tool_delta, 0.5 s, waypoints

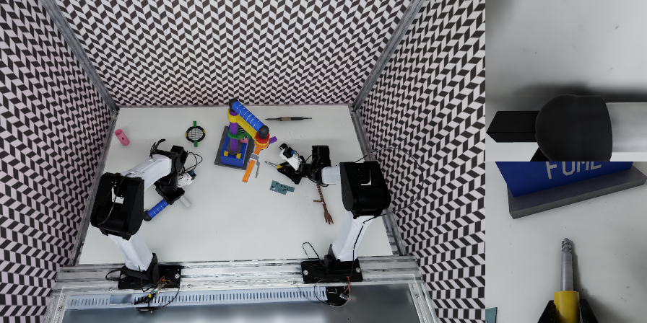R 180 930 496, -73 56 38, 48 3 88, 20. L -264 922 354, -23 96 -14, 71 6 -70, 29. Camera 943, 2 87 49, 100 -2 0

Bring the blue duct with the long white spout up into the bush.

R523484475501500501480 L501504472504505506471
